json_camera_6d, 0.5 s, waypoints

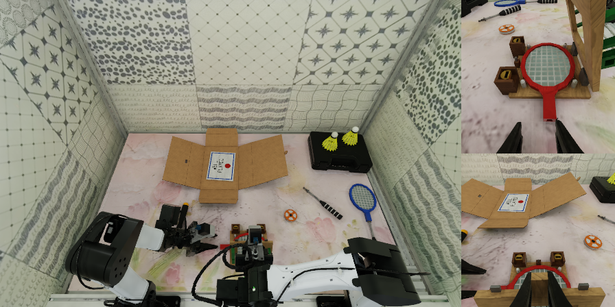R 64 262 744, 0 -48 88, 100 0 0, 16. L -57 305 846, 90 24 37, 4 79 -62, 34. Camera 882, 0 -64 -77
{"right": {"position": [0.064, 0.262, 0.744], "rotation": [-0.005, -0.877, -0.480, 1.000, -0.003, -0.005], "gripper": 0.016}, "left": {"position": [-0.057, 0.305, 0.846], "rotation": [0.435, -0.569, -0.697, 0.042, 0.786, -0.616], "gripper": 0.034}}

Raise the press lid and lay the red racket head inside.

{"right": {"position": [0.064, 0.262, 0.744], "rotation": [-0.005, -0.877, -0.480, 1.000, -0.003, -0.005], "gripper": 0.014}, "left": {"position": [-0.088, 0.303, 0.826], "rotation": [0.440, -0.583, -0.683, -0.002, 0.760, -0.650], "gripper": 0.034}}
